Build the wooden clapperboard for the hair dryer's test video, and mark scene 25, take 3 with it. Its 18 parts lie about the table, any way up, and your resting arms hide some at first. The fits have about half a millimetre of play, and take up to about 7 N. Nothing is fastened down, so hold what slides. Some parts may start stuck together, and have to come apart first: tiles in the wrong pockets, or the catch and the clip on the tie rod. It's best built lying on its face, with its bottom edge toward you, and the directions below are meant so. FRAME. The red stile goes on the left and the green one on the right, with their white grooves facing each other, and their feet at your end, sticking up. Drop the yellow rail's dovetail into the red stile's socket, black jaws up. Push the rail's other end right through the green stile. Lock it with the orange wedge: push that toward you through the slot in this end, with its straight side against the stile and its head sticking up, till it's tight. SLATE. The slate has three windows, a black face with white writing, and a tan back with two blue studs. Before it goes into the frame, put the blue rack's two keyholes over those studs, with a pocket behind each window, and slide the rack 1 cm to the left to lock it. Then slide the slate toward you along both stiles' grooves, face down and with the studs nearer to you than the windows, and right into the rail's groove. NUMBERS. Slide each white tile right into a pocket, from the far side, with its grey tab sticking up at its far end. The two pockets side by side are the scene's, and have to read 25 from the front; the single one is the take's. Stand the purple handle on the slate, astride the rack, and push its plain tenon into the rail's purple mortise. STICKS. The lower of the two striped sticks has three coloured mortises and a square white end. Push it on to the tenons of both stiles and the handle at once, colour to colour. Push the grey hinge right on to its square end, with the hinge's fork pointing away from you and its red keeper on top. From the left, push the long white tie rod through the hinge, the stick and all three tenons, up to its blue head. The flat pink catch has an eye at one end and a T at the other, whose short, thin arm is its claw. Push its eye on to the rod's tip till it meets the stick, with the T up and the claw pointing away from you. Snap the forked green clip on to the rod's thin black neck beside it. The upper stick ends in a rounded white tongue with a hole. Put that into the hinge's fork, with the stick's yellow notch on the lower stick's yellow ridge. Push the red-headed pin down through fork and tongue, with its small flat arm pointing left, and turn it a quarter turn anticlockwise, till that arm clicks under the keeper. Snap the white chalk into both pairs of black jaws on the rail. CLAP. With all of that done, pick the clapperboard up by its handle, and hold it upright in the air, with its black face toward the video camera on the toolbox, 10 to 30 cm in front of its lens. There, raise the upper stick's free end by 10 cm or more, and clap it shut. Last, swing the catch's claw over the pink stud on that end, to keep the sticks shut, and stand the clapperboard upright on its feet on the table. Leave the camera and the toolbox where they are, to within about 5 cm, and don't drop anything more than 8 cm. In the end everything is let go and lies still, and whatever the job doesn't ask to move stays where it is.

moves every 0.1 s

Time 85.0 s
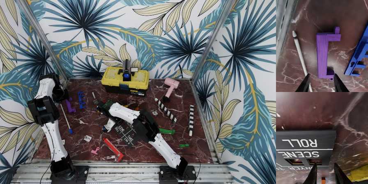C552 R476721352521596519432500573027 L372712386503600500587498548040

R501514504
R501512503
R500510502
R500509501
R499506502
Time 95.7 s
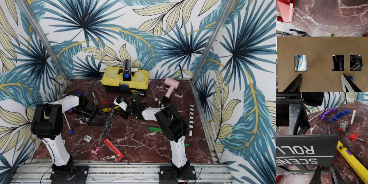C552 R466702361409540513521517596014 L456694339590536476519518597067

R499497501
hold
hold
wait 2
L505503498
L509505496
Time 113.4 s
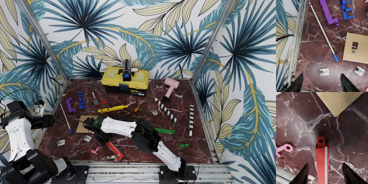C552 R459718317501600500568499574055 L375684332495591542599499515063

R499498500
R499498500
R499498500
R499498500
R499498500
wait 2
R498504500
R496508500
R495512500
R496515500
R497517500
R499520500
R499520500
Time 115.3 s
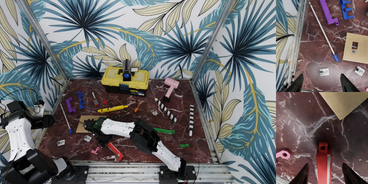C552 R458722317500600500568500574055 L375684332495591542599499515063

R499509500
R499509500500500500460
R500508500500500500460
R500506500500500500475
R500504500500500500489
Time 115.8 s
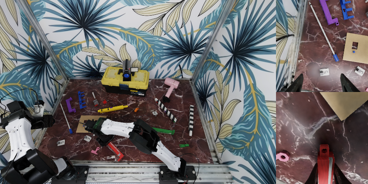C552 R458724317500600501568500574023 L375684332494591542599499515063

R500504500500500500489
R500504500500500500489
R501504500
R501504499
R501504499
R501504500
R501504500
R501504500
R501504499
R501504499
R501504500
R501504500
R501504500
R501504500
R501504499
R502490500
R502476501499501500490
R503464508499505506490
R503453516498510512490
R503448521498513516490 L514496503502502499485
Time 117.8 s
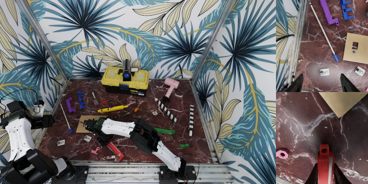C552 R460722317499600499570501572023 L375684332494591542599499515060

R501443524499514519490 L528492507504503497485
R497444524500514520490 L540487510506504495492
R494456514500509517490 L531488506505501496500
R494460512499509516490 L531487505505500494500
R495459513499509517490 L535489506505501492500
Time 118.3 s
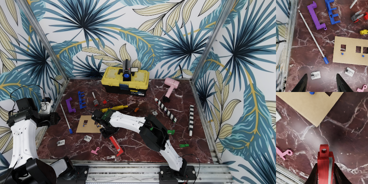C552 R461713324486599500578511561024 L386680336499588547599496510049

R497454518499511519490 L543487508506503491500
R497454517500509517490 L534489505505502493500
R495451519501509519490 L533488503504501492500
R495451518501509519490 L536488503504502490500
R496451518500510520490 L543485504505503489500
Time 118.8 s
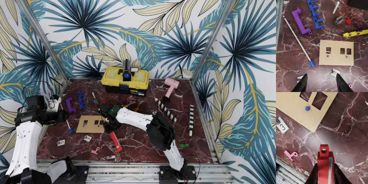C552 R463707330474596501583522552024 L401677339509585551599488503049

R495455514501508518490 L533486502505502491500
R495452517501508519490 L532484501505502491500
R496451519502508520490 L535483501505502490500
R497447522502509522490 L543481501505504489500
R497451518502507519490 L533482501505503491500
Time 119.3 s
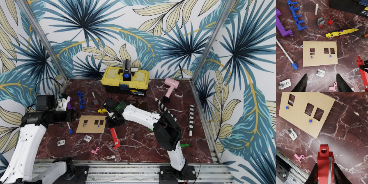C552 R464701335461592504584533543024 L416673339521583552597478495049

R496448519503507520490 L531480502505502490500
R496448519503507521490 L534478504505503489500
R498445521503508522490 L542474504506505488500
R496449516503506519490 L532476504506504490500
R496446520504506520490 L532476506506503490500
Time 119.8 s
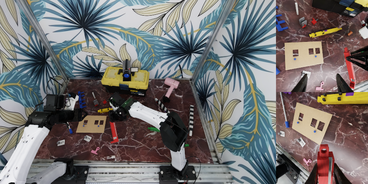C552 R465694342450586509582545535024 L429670339533579551594468489049

R497445521504506521490 L535475507505503489500
R500442523504507523490 L544473508505505488500
R499446518504505520490 L532476509505503490500
R499442520505505521490 L532478508503503490500
R499440521506505522490 L536478507503504490500
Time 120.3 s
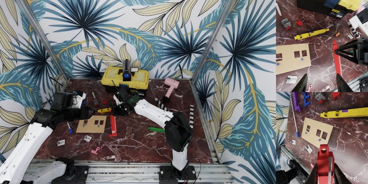C552 R466687349439578515578556528024 L442667340544575549590459483049

R501438524506505524490 L544475507503506489500
R499442517506503521490 L533478506503504490500
R501440520507504521490 L528481507503503491500
R500440518508503520490 L526484507503502491500
R501440518508503520490 L528485508503503492500
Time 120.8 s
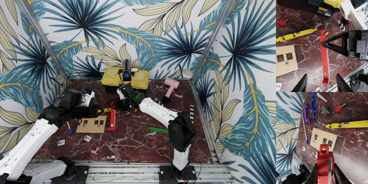C552 R467680356430568520571566523024 L454665340553572545585452478049

R501440516508502520490 L527485508503503492500
R502443514508502518490 L522484508504502493500
R501449508507501515490 L517485509504501494500
R500453503507499512490 L513487509505501495500
R500456501507499511490 L511490509504500496500
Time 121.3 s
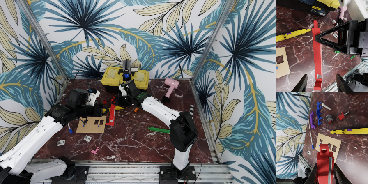C552 R468676361425562524566572521024 L460665342556571543582448477049

R501457501507499510490 L510491509504500497500
R501458500507499510490 L510494508504500497500
R501458500507499509490 L508496509504500498500
R500462500507499508490 L506495508504500498500
R500473501505499506490 L504497506503500499500
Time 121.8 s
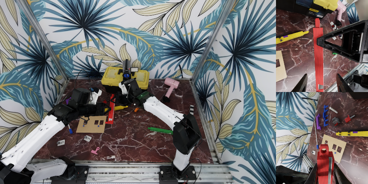C552 R467667360421556526561575526024 L463665344558569544581447475049

R499486503503500503490 L503497504
R499496503 L502497503
R499498502 L502497503
R499499502 L502497503
L501497502
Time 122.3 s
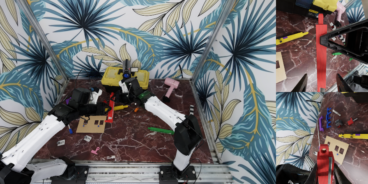C552 R467665360420553527559576527024 L463664344558568544581447475049

R499502501 L501498502
R500503501
R500504501
R500504501
R500504501
R500504501
R500504501
R500504501 L503504502
R500504501 L506507504
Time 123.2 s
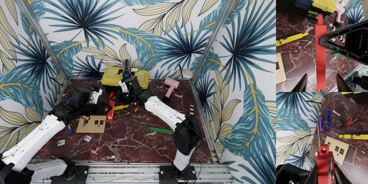C552 R467664361420553527559576527024 L464664345558567545581447474049

R500503501 L508510506
R500503501 L505509504
R500503500 L504508504
R500502500 L504506504
L505507504
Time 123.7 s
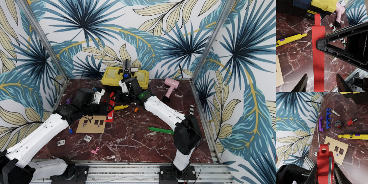C552 R467665361420553527560576527024 L466667347559567545581447474049

L505509504
L504509504
L503507503
L501505502
L500503501
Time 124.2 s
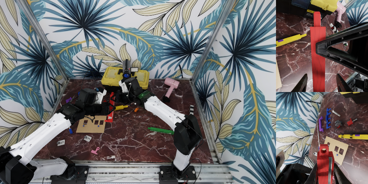C552 R467665361420553527560576527024 L468669348559567545581447474049

L499503500
L499503500
L499503500499499500460
L499502500500499500460
L499501500500499500479
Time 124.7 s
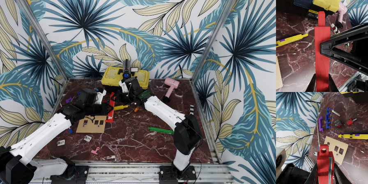C552 R468665361420554527560576527024 L467670348557568546582448475018

L502499499500501499491
L502499499500501499491
L502499499500500499491
L502499499
L501499499
L501498499
L501498499
L501498499
L501498499
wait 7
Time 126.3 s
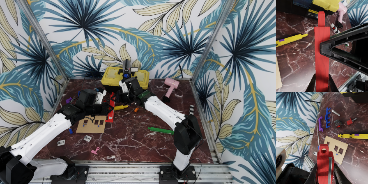C552 R468665361420554527560575527024 L468670348558568546581447475018

R500499501500500501517
R500499501500500501517
R501499500500500500513
R503501498 L497499502
R509498495 L496499503
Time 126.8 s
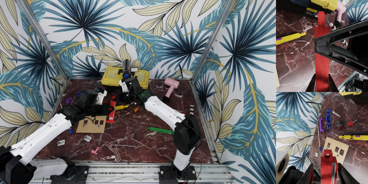C552 R467664361420553528559576527039 L469670347559568545581446476018

R514495493 L497499502
R519490490 L498500502
R523486488 L498500501
R523486485 L498500502
R516491485499496499500 L498500501
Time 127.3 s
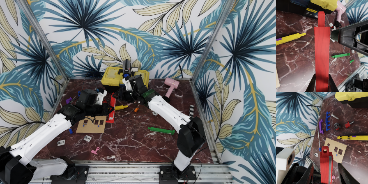C552 R473660362420552530559576526039 L469670347559567545581446475018

R513497484498496498500 L498500502
R512500485498496498500 L498500501
R513498485498496498500
R513495485499496499500
R513494485499496499500
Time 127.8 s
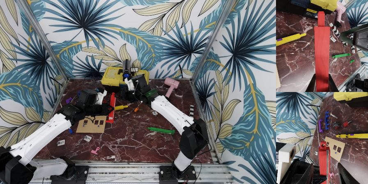C552 R476659360420553530560576525039 L468670347559567545581447474018

R512494485499496499500
R511497486499496499500
R508499487499496499500
R506500487499496499500
R505501487499496499500
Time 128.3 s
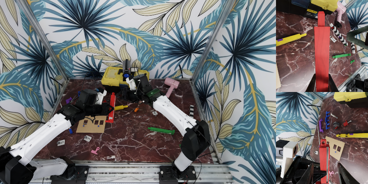C552 R478657360420553529560576526039 L468670347558567545581447475018

R505501488499496499500
R505500488499497499500
R504499490
R502499494
R500501497
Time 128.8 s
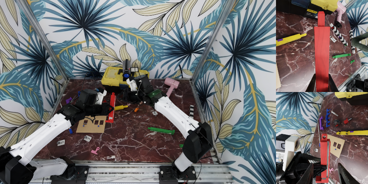C552 R479657357420553527559576527039 L468670347558567545581447475018

R500503499
R499503500
R499502501
hold
hold
L500516496495499506490
